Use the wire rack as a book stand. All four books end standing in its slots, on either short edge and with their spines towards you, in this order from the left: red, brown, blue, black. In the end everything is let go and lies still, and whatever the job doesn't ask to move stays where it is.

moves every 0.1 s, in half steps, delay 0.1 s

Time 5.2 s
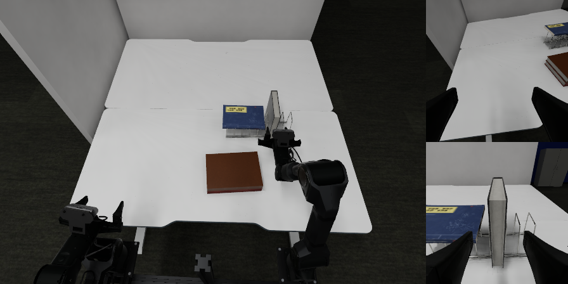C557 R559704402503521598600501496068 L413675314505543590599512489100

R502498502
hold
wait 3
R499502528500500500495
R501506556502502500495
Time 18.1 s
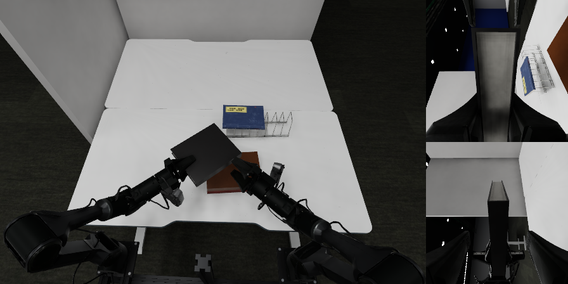C557 R510671341428500569500600500077 L479671347581499559500600501027

L498508502
L498510502
L500508502
L500504502
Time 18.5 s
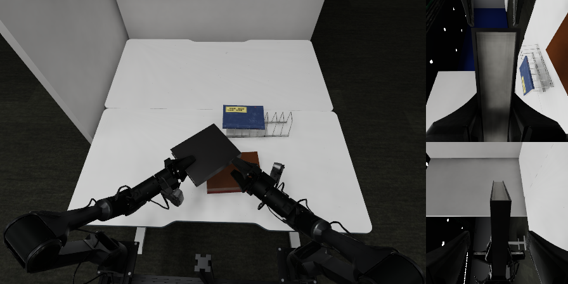C557 R510671341428500569500600500077 L479672347580500560499600500027

hold
hold
hold
hold
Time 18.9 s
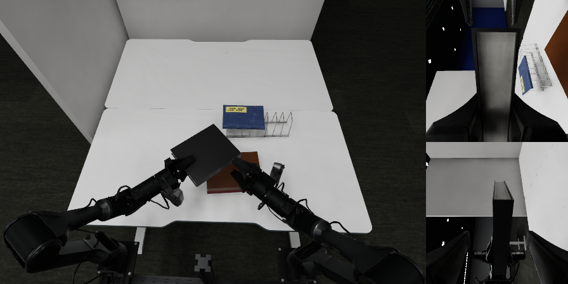C557 R510671341428500569500600500077 L479672347580501560499600500027

R482502520500496500500
R467502540500494500500
R456498554502492502500
R454500556502492502500
R465494543504494503500
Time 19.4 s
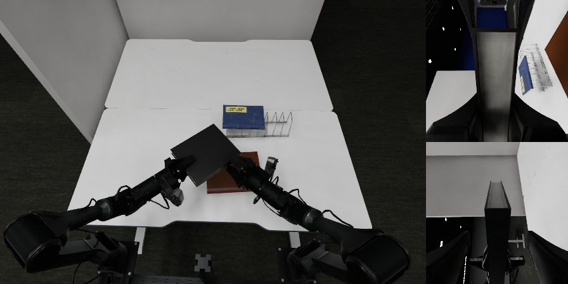C557 R505673349426501567500600499077 L479672347580501560499600500027

R474494531504496501500
R486494518504498501460
R491496509504498500460
R494496503504498500460
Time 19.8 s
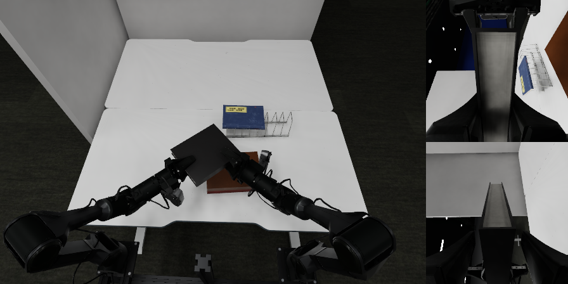C557 R502673352425501566500600499043 L479672347580501560499600500027

R494496503504498500460
R497494504504498501470
R496496502502498500474
R496496502502500500474
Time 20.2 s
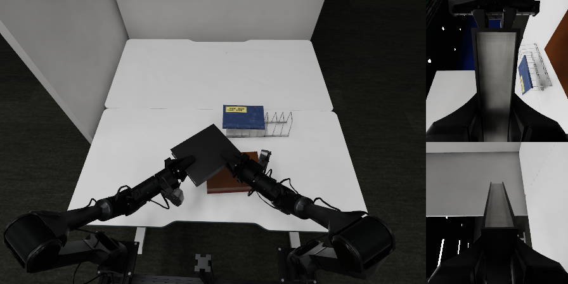C557 R502672352425500566500600499027 L479672347580501560499600500027

R496496502502500500474
R496498500 L500500498500500498528
R498498500 L500500498500500498528
L502500498500502500523
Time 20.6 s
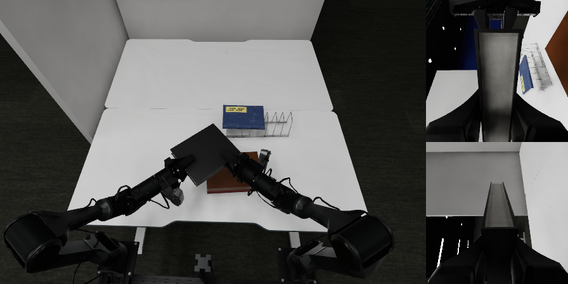C557 R502673353424501566501600500027 L479671347580499560500600500049

R500494500 L500506500500500502505
R500494500 L498510500
R500494500 L498510500
R500494500 L498510500
R520494512502500502490 L478510485499500504523
